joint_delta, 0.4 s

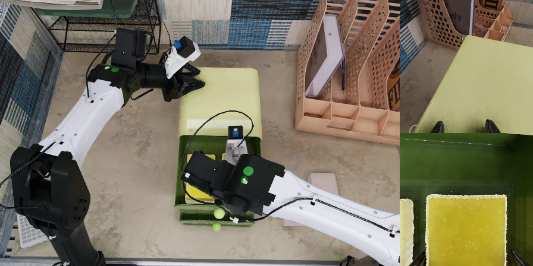R joints 65 99 90 -74 27 62, 221 -35 186, 45 -10 -89, -1 -99 11, 72. L joints -14 111 95 -27 51 36, 455 60 239, 26 -86 -43, -96 -29 1, 35. Camera 10 40 858, 43 2 -90, 2 -100 -1

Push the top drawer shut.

R568486680347522573495 L500512487470475493501
